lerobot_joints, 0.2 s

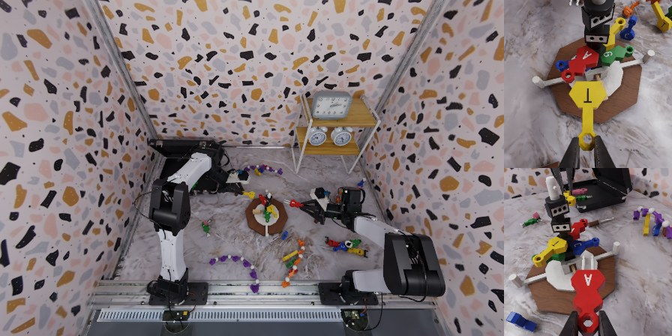R joints -2 80 31 4 -62 -38, 293 -167 122, 37 86 -35, 91 -41 -4, 15. L joints -14 118 99 -70 45 92, 356 93 136, -16 -70 -70, -96 26 -4, 14. Camera -129 62 879, 64 -2 -77, 0 -100 2
{"right_j1.pos": -2.5, "right_j2.pos": 80.3, "right_j3.pos": 30.8, "right_j4.pos": 4.3, "right_j5.pos": -61.6, "right_j6.pos": -37.5, "right_grip.pos": 16, "left_j1.pos": -14.5, "left_j2.pos": 118.5, "left_j3.pos": 98.8, "left_j4.pos": -69.7, "left_j5.pos": 44.7, "left_j6.pos": 91.6, "left_grip.pos": 15}

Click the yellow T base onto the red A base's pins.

{"right_j1.pos": 0.2, "right_j2.pos": 79.5, "right_j3.pos": 28.5, "right_j4.pos": 14.9, "right_j5.pos": -60.5, "right_j6.pos": -32.1, "right_grip.pos": 0, "left_j1.pos": -16.2, "left_j2.pos": 121.4, "left_j3.pos": 101.2, "left_j4.pos": -72.0, "left_j5.pos": 45.1, "left_j6.pos": 92.7, "left_grip.pos": 0}
